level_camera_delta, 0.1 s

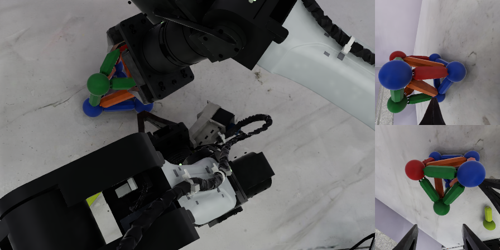R 73 566 309, -33 92 19, 56 35 -75, 56. L 120 665 281, -41 39 82, 35 90 -25, 0. Camera 728, 25 89 37, 96 -27 0

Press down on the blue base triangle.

R495513493495500498499 L500500500
